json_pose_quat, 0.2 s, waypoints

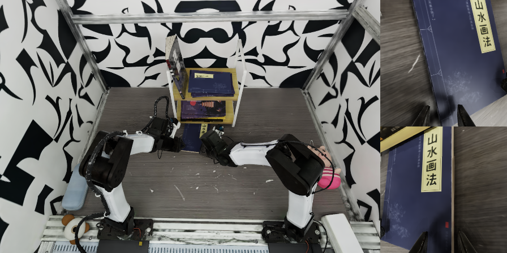R 344 -2 23, 57 26 -78, -12 -91 -40, 32. L 360 119 20, 35 -52 -78, -35 -85 41, 29. Camera -122 45 873, 57 3 -82, 2 -100 -2
{"right": {"position": [0.344, -0.002, 0.023], "rotation": [0.178, -0.935, 0.120, -0.282], "gripper": 0.032}, "left": {"position": [0.360, 0.119, 0.020], "rotation": [0.248, 0.935, -0.127, 0.219], "gripper": 0.029}}

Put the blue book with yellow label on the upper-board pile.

{"right": {"position": [0.339, -0.002, 0.012], "rotation": [0.172, -0.937, 0.126, -0.275], "gripper": 0.031}, "left": {"position": [0.353, 0.118, 0.010], "rotation": [0.243, 0.939, -0.125, 0.211], "gripper": 0.030}}
